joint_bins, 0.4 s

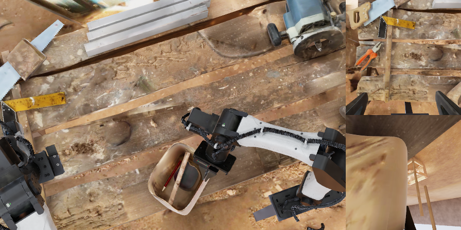R joints 46 96 71 -65 -33 96, 139 -34 118, -39 38 -84, -75 -66 5, 3. L joints 14 77 99 -83 7 11, 280 358 312, 49 0 -87, 1 -100 1, 94. Camera -12 115 1299, 28 -10 -95, -33 -94 0

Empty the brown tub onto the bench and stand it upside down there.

120 123 148 92 158 67 0 128 128 128 128 128 128 255
